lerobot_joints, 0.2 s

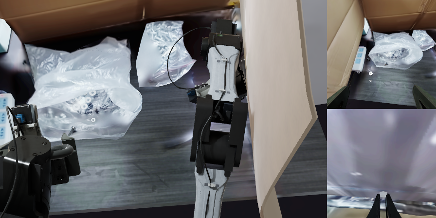R joints -17 147 127 -65 24 -108, 467 -368 15, -4 -40 -91, 100 -1 -4, 10. L joints -23 53 64 -48 -20 -12, 278 93 305, 83 1 -56, 0 -100 -3, 92. Camera -93 -66 1059, 47 -8 -88, -18 -98 0
{"right_j1.pos": -17.5, "right_j2.pos": 146.9, "right_j3.pos": 126.6, "right_j4.pos": -64.9, "right_j5.pos": 23.5, "right_j6.pos": -108.3, "right_grip.pos": 11, "left_j1.pos": -23.2, "left_j2.pos": 53.3, "left_j3.pos": 64.4, "left_j4.pos": -47.6, "left_j5.pos": -19.8, "left_j6.pos": -11.8, "left_grip.pos": 100}

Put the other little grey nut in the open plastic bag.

{"right_j1.pos": -17.2, "right_j2.pos": 146.8, "right_j3.pos": 126.4, "right_j4.pos": -62.9, "right_j5.pos": 24.1, "right_j6.pos": -108.6, "right_grip.pos": 0, "left_j1.pos": -23.2, "left_j2.pos": 53.3, "left_j3.pos": 64.4, "left_j4.pos": -47.6, "left_j5.pos": -19.8, "left_j6.pos": -11.8, "left_grip.pos": 100}
